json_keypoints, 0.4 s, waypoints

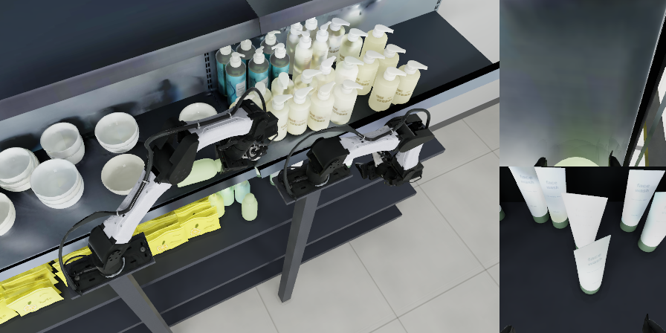R 135 -669 -326, 85 4 -52, 3 -100 -3, 79. L 150 -72 25, 21 37 -91, -98 10 -19, 37. Camera -516 156 1116, 48 -23 -84, -43 -90 0
{"right": {"points": [32.1, -674.1, -264.2, 133.0, -619.6, -325.1, 136.3, -718.7, -327.6]}, "left": {"points": [124.4, -115.6, 133.5, 122.2, -68.9, 19.4, 177.5, -74.6, 30.1]}}

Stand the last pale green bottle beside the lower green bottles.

{"right": {"points": [28.8, -680.7, -255.2, 130.3, -628.3, -317.3, 132.6, -728.1, -317.4]}, "left": {"points": [125.2, -107.0, 148.5, 140.8, -67.8, 35.8, 160.4, -69.6, 39.6]}}
